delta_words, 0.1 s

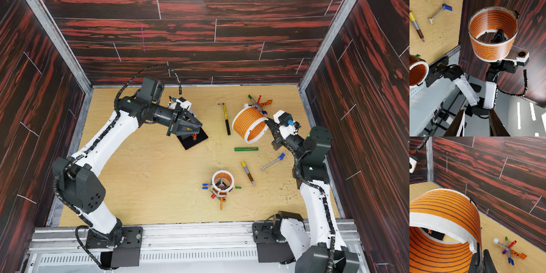R 227 644 435, -58 13 80, 77 -23 59, 5. L -15 625 397, 94 28 -19, 32 -91 25, 29. Camera 936, 1 86 50, 100 -1 0

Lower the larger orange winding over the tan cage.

R left 26 up 37 near 10 tipaway 17 ccw 8 tipright 8 close 5 L left 1 down 3 near 2 tipnear 1 open 1
